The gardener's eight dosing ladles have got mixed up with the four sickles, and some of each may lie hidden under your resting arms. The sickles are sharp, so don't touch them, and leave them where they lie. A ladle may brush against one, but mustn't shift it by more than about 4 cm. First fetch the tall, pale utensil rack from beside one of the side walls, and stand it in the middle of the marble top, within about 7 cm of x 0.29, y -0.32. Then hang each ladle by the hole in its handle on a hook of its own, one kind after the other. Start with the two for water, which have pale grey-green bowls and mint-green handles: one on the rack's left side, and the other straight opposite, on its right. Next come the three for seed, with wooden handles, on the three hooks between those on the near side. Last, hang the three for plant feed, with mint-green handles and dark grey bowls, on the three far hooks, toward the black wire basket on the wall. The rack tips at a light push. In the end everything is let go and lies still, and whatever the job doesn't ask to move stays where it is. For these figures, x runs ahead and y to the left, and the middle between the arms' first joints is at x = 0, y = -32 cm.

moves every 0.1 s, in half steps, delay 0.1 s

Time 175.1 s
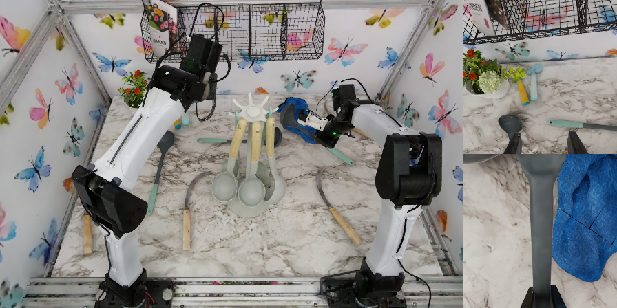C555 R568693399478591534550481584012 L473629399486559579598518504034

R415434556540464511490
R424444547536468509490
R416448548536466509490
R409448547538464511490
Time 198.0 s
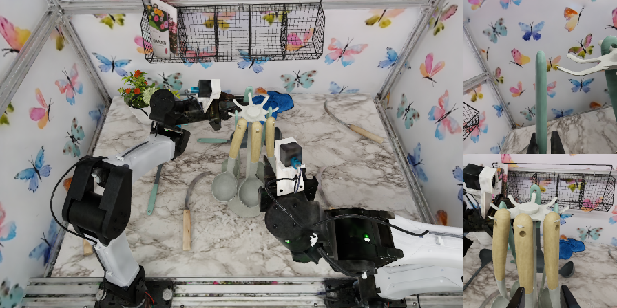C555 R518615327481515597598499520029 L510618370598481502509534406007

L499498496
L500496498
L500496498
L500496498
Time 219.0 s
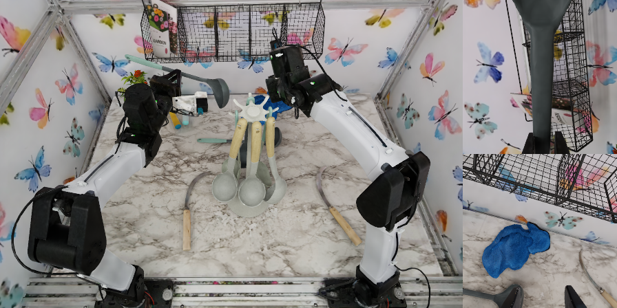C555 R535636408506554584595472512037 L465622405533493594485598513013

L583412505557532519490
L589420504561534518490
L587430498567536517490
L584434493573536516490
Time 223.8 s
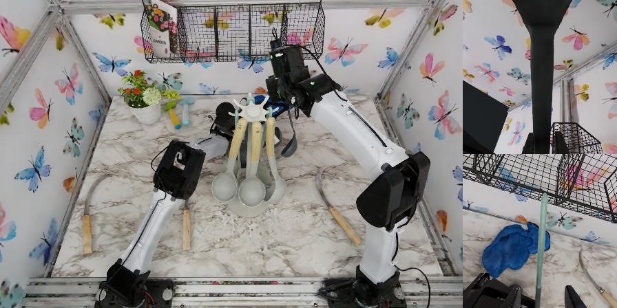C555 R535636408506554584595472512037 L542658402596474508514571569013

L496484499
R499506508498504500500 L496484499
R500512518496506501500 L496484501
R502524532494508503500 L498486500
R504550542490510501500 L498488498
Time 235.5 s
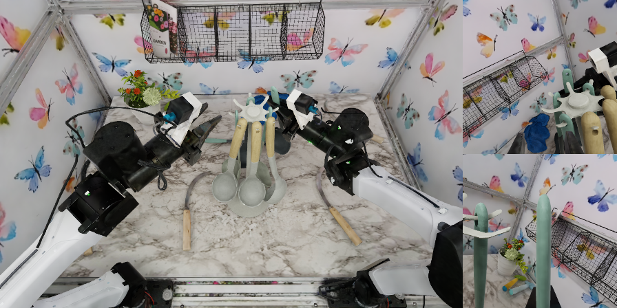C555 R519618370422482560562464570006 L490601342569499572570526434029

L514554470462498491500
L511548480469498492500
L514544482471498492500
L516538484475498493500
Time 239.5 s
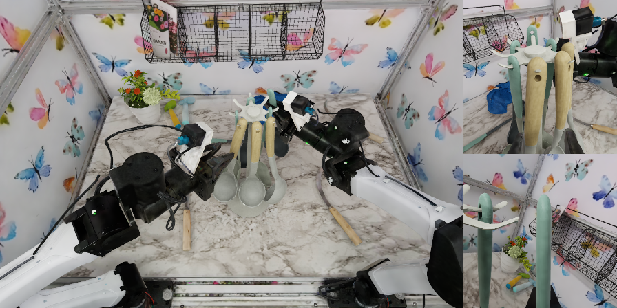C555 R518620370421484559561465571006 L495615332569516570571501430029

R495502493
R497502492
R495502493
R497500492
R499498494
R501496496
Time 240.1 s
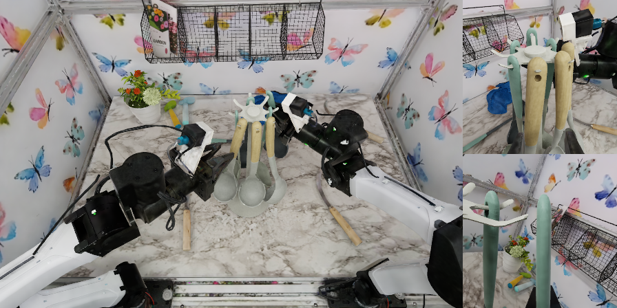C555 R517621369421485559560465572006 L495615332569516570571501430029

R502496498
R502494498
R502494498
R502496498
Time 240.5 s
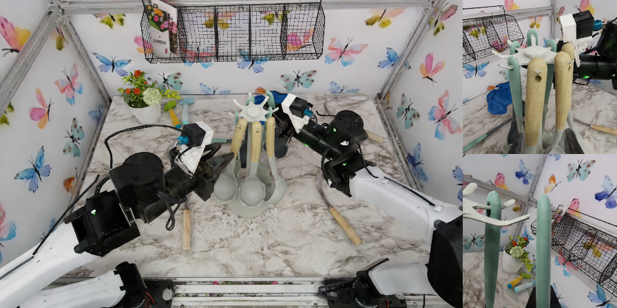C555 R517620369421484559560465572006 L495615332569515570571501430029

R502496498
R502496500
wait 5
R500496500
R500494498
R500496498
hold
hold
hold
R498502500503500495494
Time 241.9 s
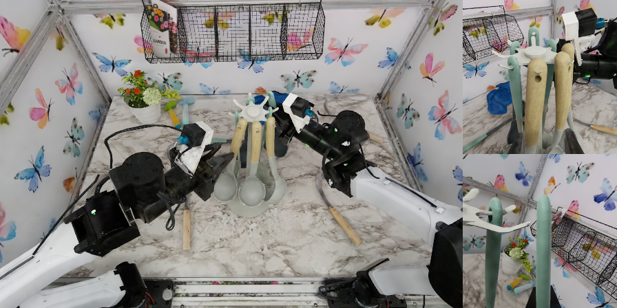C555 R517620369421483559560465571006 L495615332569515570571501430029

R498500500509500493494
R498502500513502490494
R498502502515502488494
R498500502515504488494
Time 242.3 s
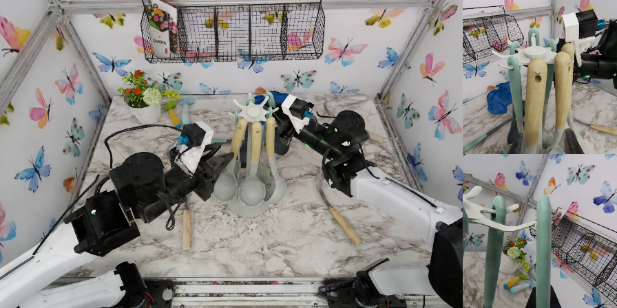C555 R517620369421483559560459569006 L495615332569515570571501430029

R498500502515504488494
R498502502511502490494
R498502502507500493494
R496504499502500498494
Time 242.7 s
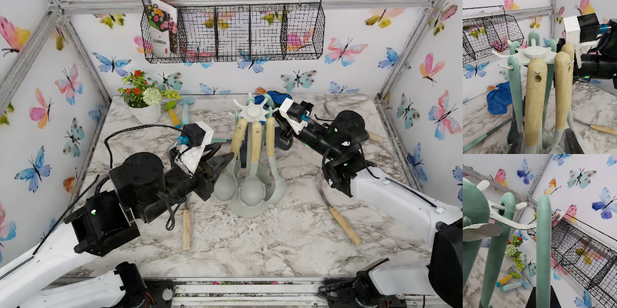C555 R517620369421483558558452565006 L495615332569515570571501430029

R493508495496498501494
R491512491490498503494
R488516487489496506494
R491516491487496506494
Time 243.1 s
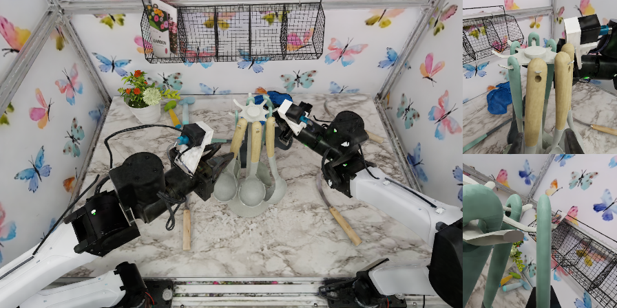C555 R516620367420484557558453567006 L495615332569515570571501430029

R493516493483496508494
R491518491481496509494
R490518489481496511494
R493514491481496511494
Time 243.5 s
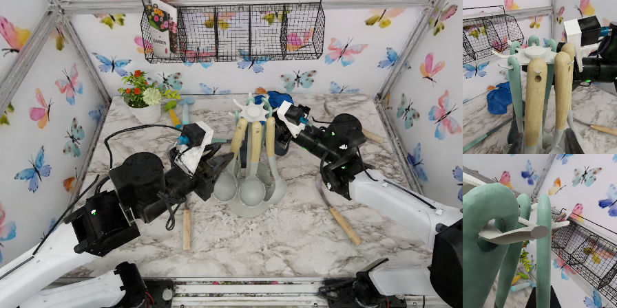C555 R515622366419485557558460571006 L495615332569515570571501430029

R497510496487498508494
R498508498491498505494
R500508500492500503494
R500506500494500503494
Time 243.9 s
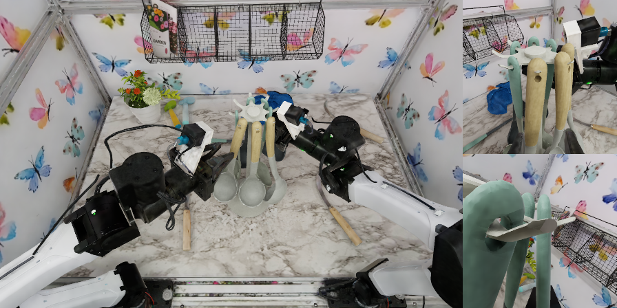C555 R514622366419485557558463573006 L495615332569515570571501430029

R500506500
R500506500
hold
hold
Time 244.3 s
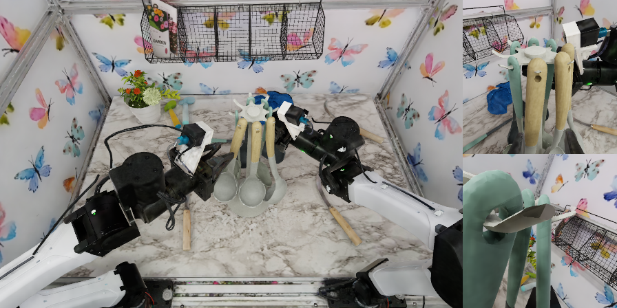C555 R514623365419485557558465574006 L495615332569515570571501430029

hold
hold
R500500500500502500517
R500500500500500500517
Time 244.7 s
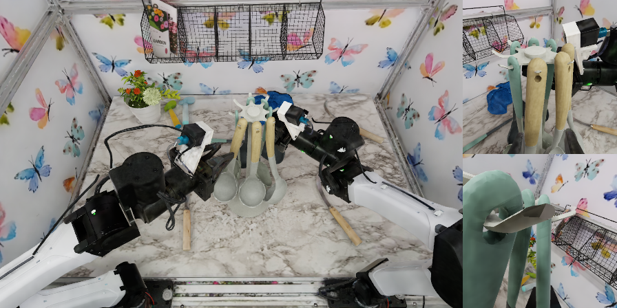C555 R514623365419485557558465574015 L495615332569515570571501430029

R500500500500500500514
hold
R500504502
R500504502
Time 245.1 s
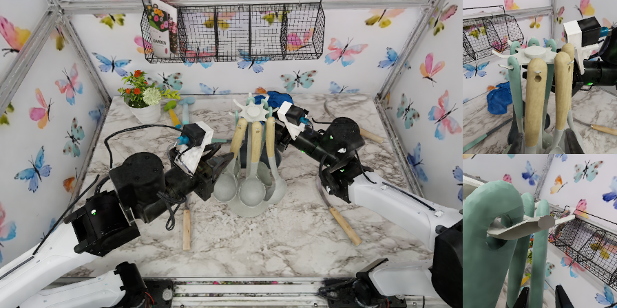C555 R514622365419484557558465573021 L495615332569515570571501430029

R498506498
R495506497
R514510484
R530512472
R553510459
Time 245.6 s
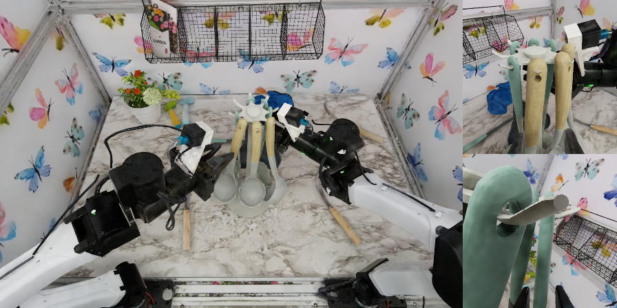C555 R515625363419486557558466574021 L495615332569515570571501430029

R566506453
R561506457
R560522478493496491500
R559538502484496484500
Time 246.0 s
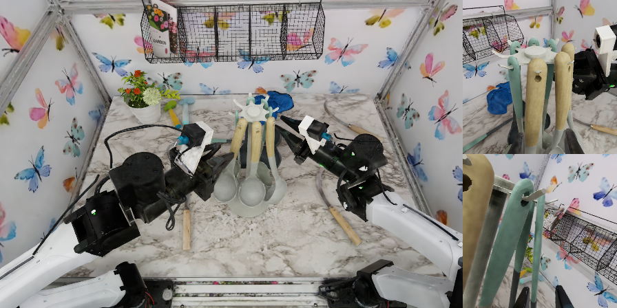C555 R527624356421483558560464571021 L495615332569515570571501430029

R550548513479498483500
R525558533473496477513
R505558550470494476513
R497554567470494474507
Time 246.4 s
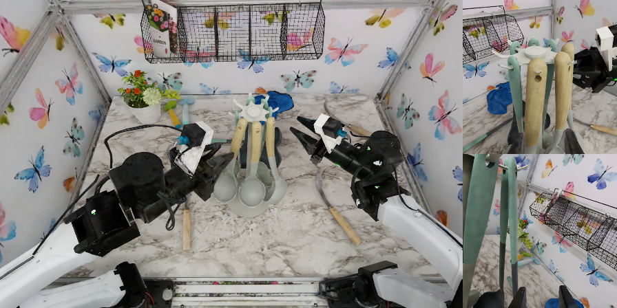C555 R534630363421498562559467574034 L495615332569515570571501430029

R496562575470498472500
R494572572468498470500
R491574566468498470500
R490578564468500470500
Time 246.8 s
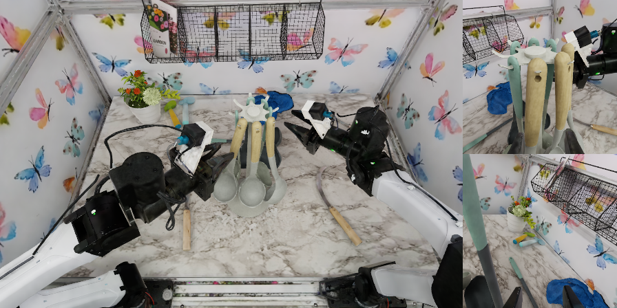C555 R533637373422514561555471578034 L495615332569515570571501430029

R490582560468502470500
R489582556470502470500
R487584554469500468500
R483586551469498468500
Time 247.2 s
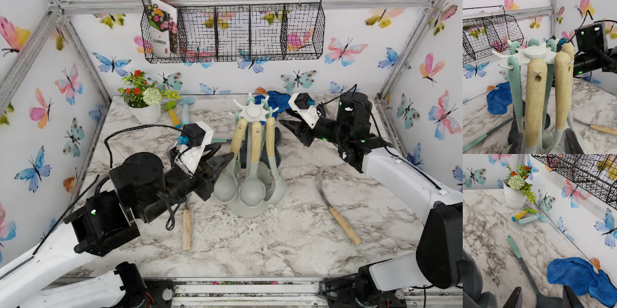C555 R532649384427535559554475581034 L495615332569515570571501430029

R482580543472498470500
R481586539470498470500
R481590537467498468500
R481586535470496470500
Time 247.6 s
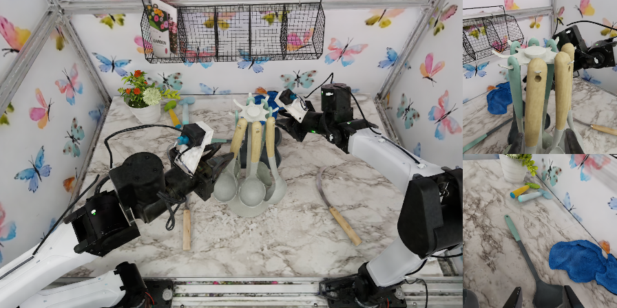C555 R529659392433552553551479584034 L495615332569515570571501430029

R482592533469496468500
R484598528469498468500
R483596526469498468500
R483600524467498468500
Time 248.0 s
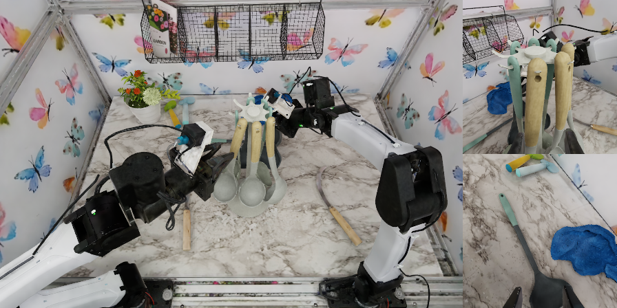C555 R526670398441565547549482586034 L495615332569515570571501430029

R487602524467496466500
R489596522467496468500
R483592510470496472500
R479584497473496477500
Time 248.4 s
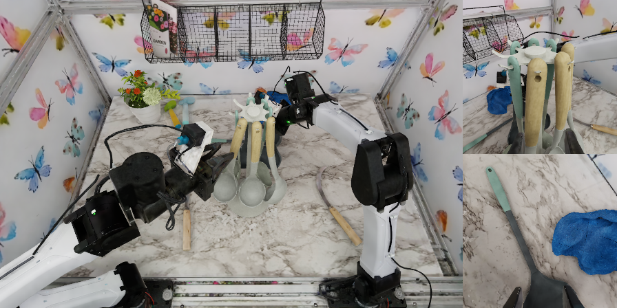C555 R523681405450577539547486587034 L495615332569515570571501430029

R476574489477496481500
R476564489480496485500
R485548492484496488500
R487542492487496492500
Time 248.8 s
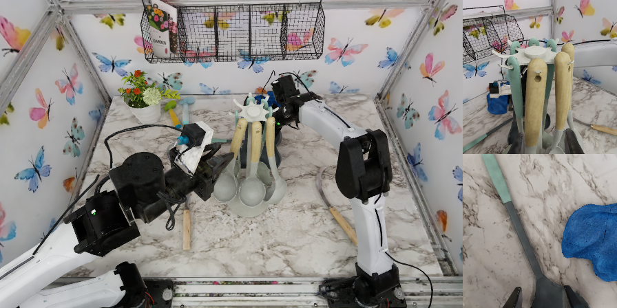C555 R519689405456584533544488589034 L495615332569515570571501430029

R486536490489498495500
R483534490490498497500
R479534491490498497500
R479534493490498497500
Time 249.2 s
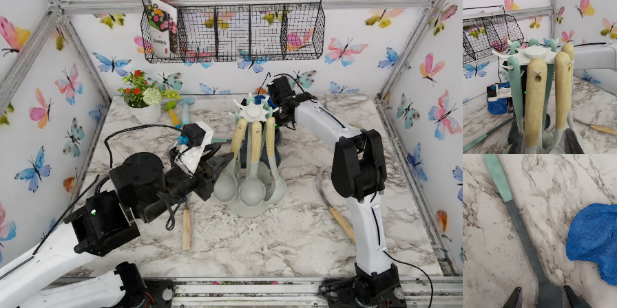C555 R517690405457584533544488589034 L495615332569515570571501430029

R481536493492498497500
R483534492490498497500
R489530491492498499500
R491528493492498499500
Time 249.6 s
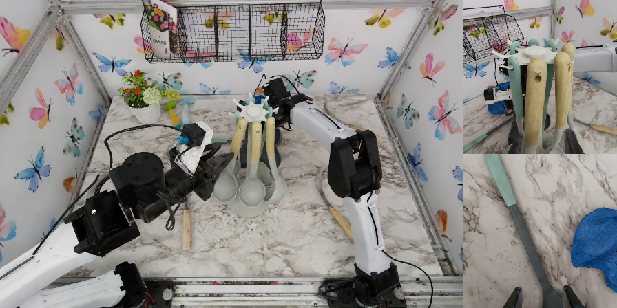C555 R515691405458585532544488589034 L495615332569515570571501430030

R495526493492500499500
R495526493492500499500
R495526493492498499500
R495526493492498499500
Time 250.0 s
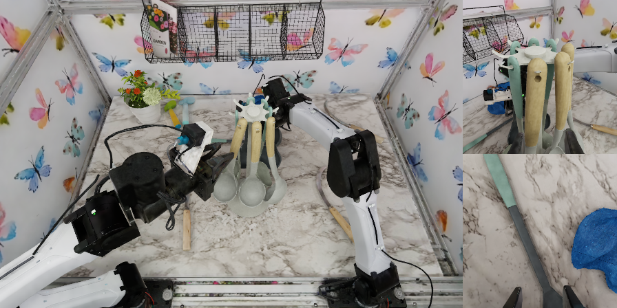C555 R515692405458585532544488589034 L495615332569515570571501430030

R495524493492498499500
R495516493494498499500
R495502495
R497494496
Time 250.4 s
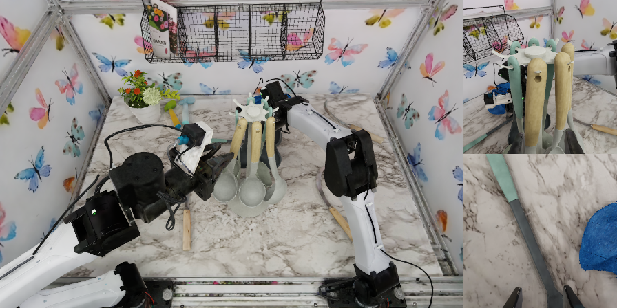C555 R515695404459586529543490590034 L495615332569515570571501430030

R498494498
hold
hold
hold
hold
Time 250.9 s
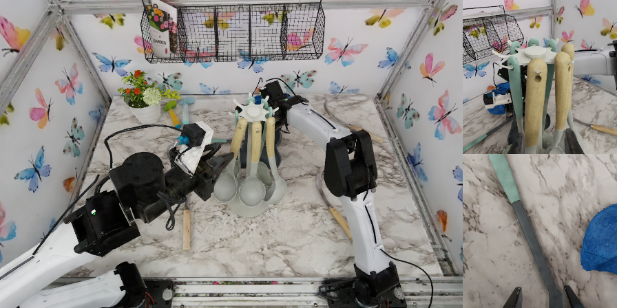C555 R514695404459586529543491590034 L495615332569515570571501430030

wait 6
R494508503
R488518504498498500500
R479536507498496498500
R469550510496494499500
R475550505496494499500
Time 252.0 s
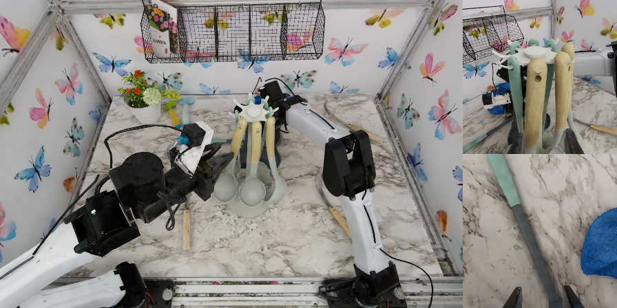C555 R511698405458586528542491590034 L495615332569515570571501430030

R478550503496496499500
R484540504
R483536510500496498500
R482534513
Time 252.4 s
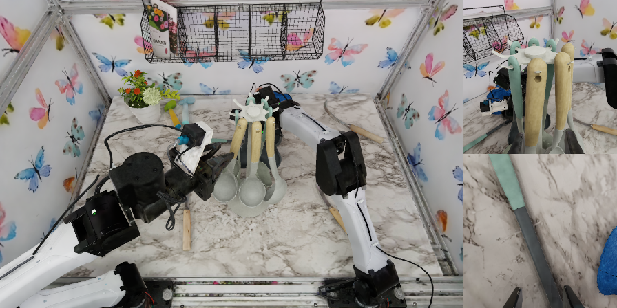C555 R509704406458587526541493591034 L495615332569515570571501430030

R483530510
R487528506
R489528506
R491526507
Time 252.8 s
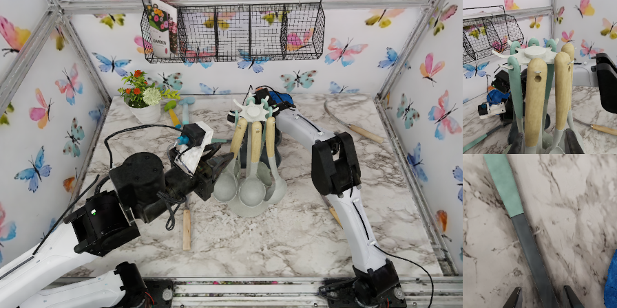C555 R508706406458587525540493591034 L495615332569515570571501430030

R491524507
R491524507
R493518507500498500490
R495516505500498500490
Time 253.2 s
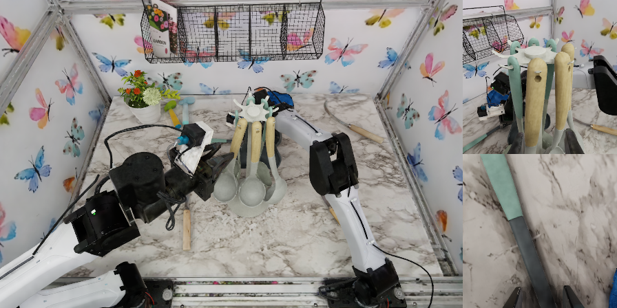C555 R507708407458587525540493591028 L495615332569515570571501430030

R495514505500498500494
R496514503
R496514503
R498516500
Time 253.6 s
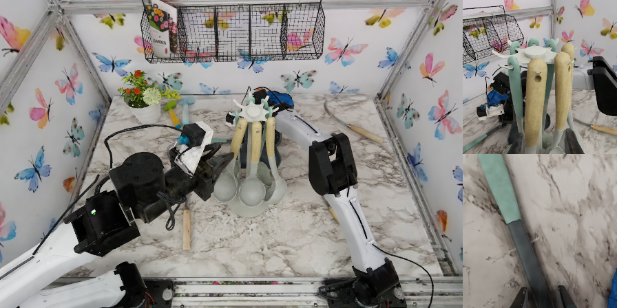C555 R506708408457587526540492591025 L495615332569515570571501430030

R500516498498498498475
R500510498500500498475
R504512497497502496485
R503512495497500496488
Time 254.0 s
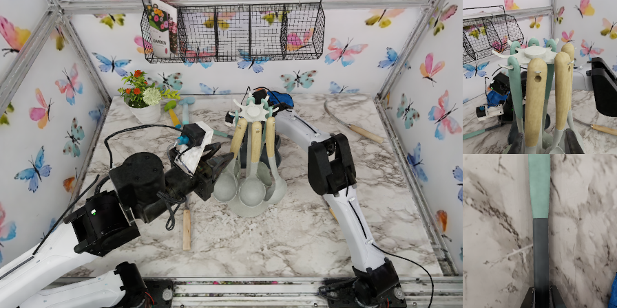C555 R506708408457586526539492592012 L495615332569515570571501430030

R503510495497500496488
R503510495497500496488
R503510495
R503510495
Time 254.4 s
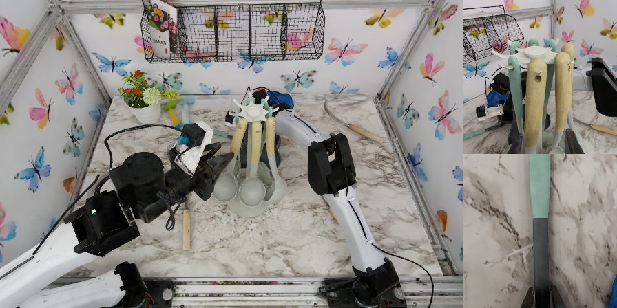C555 R506708408457587525539492592012 L495615332569515570571501430030

R503510495
R503510495
R504510497
R502508498
R502508498
R502508498
R502498498 L485506512501498496508
R500488500 L471512526501494490508
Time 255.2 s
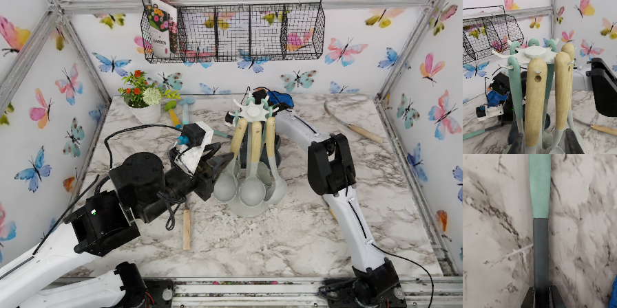C555 R506708408457587525539492592012 L494615333569515571572500430035

R504474499500500502490 L458522546502490482505
R506458501 L455528559503490475500
R506454501 L469522551503494475500
R519434506503496508490 L483516555504496471500
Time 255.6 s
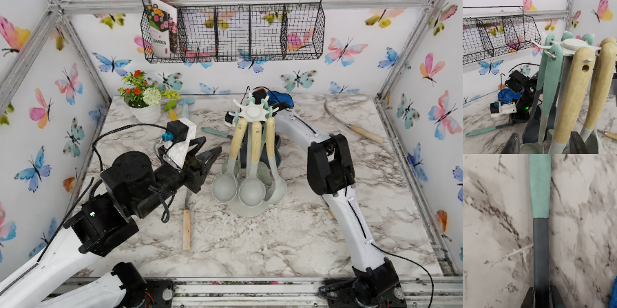C555 R506708407458588523538494592012 L485621342562510578578495438037

R526416511506492515490 L494506559508498467500
R530404516509490521490 L495510569508496467500
R543388518512486531490 L502510576507496465500
R554374523518484540490 L511508579507496465500
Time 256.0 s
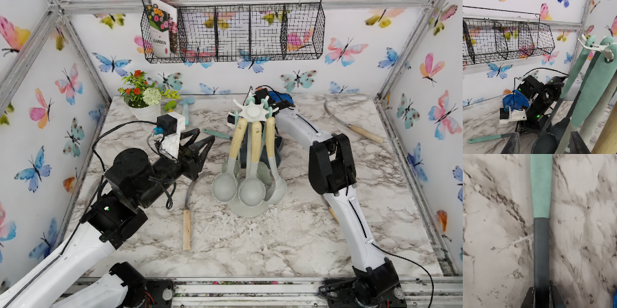C555 R510708406455588519536498593012 L484625352559503581580486442037

R552364523522482543490 L512500571509496464500
R544352530530482546490 L508490574513496462500
R516360528532482540490 L502484546512498470500
R513360522534480542490 L501488554512496470500
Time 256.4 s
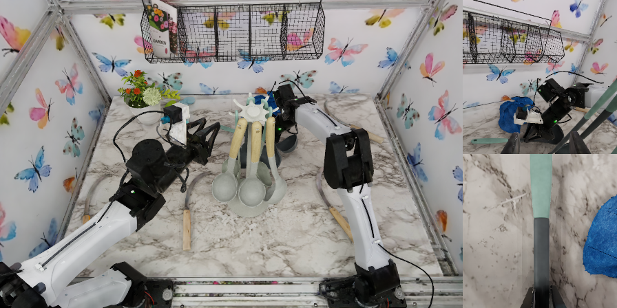C555 R522702408443580517533503594012 L486627366556493583579475445037

R513358520534478544490 L500492561512496470500
R527350519533478548490 L501502579510494468500
R523356523532484540490 L498500559507496475500
R533350524534486540490 L495480555512496470500
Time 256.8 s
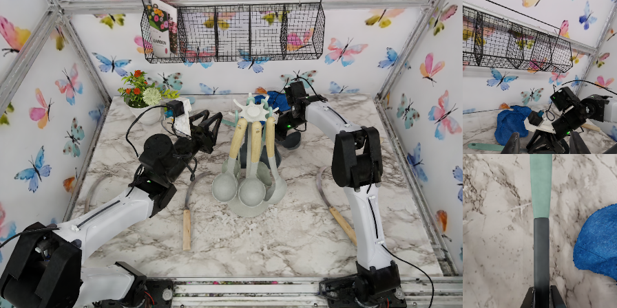C555 R526697410432571517527504596012 L487633376552489585578467447037

R531344520534484542490 L494466561518496467500
R516354514531484536490 L493470553514496472500
R505366509530486530490 L492484531510496483500
R512356513531486532490 L490486534511496478500
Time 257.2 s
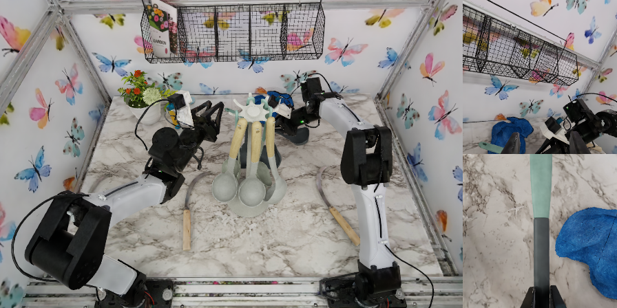C555 R530692411425564517525503597012 L487633383550482585576461448037

R524342515533486538490 L492492558512494472500
R522348515533488534490 L493504555509494477500
R535350518531490538490 L488516562507492475500
R525370509526490531490 L485496536509494479500
